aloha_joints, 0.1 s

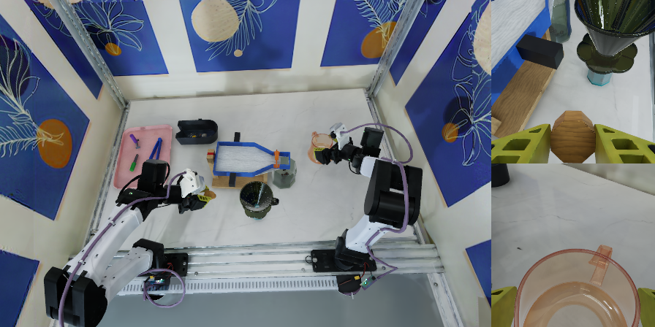R joints -17 94 42 11 -51 -33, 398 -288 106, 68 61 -41, 66 -75 -1, 82. L joints -16 51 33 -33 46 43, 183 125 155, 22 -81 -54, -97 -26 0, 28. Camera -177 -33 935, 52 4 -86, -1 -100 -5
[-0.278, 0.883, 0.573, -0.580, 0.807, 0.750, 0.30, -0.289, 1.640, 0.738, 0.197, -0.886, -0.575, 0.88]

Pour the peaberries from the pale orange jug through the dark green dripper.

[-0.278, 0.883, 0.573, -0.580, 0.807, 0.750, 0.17, -0.304, 1.751, 0.663, 0.605, -1.023, -0.425, 0.74]
